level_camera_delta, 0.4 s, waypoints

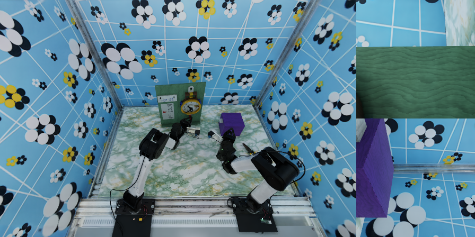R 304 721 493, 46 0 89, 1 -100 0, 28. L 76 801 655, 57 3 82, -2 100 -3, 29. Camera 893, -1 77 64, 100 2 0

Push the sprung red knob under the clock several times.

R500500500500500500501 L500493497499501499499
